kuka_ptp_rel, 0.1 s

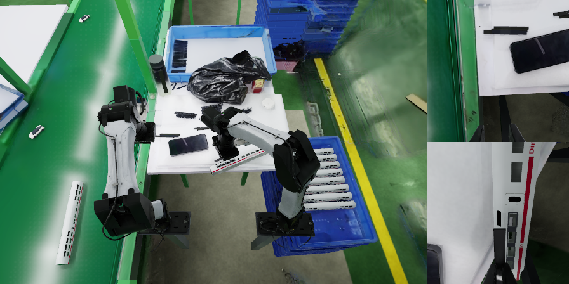R joints 43 103 80 -67 0 109, 236 -5 92, -1 1 -100, -91 -41 0, 8. L joints 12 72 76 -78 3 12, 243 272 214, 29 0 -96, 0 -100 0, 24. Camera -172 25 921, 49 2 -87, 1 -100 -1

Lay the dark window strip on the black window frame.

R: PTP_REL {A1 0.06, A2 -0.38, A3 -1.19, A4 0.81, A5 0.00, A6 0.06}
R: GRIP(6.5)
L: GRIP(23.9)
